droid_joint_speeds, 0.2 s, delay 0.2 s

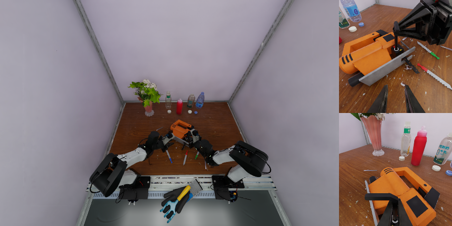R joints 47 92 17 63 14 4, 296 -64 118, 84 50 -22, 51 -86 0, 8. L joints -32 74 23 19 28 17, 244 62 111, 38 -80 -47, -90 -43 -1, 26. Camera -116 87 895, 63 -1 -78, -1 -100 1

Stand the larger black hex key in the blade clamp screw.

[0.01, 0.14, -0.03, 0.19, 0.01, 0.00, 0.99, 0.00, 0.00, 0.00, 0.00, 0.00, 0.00, 0.70]
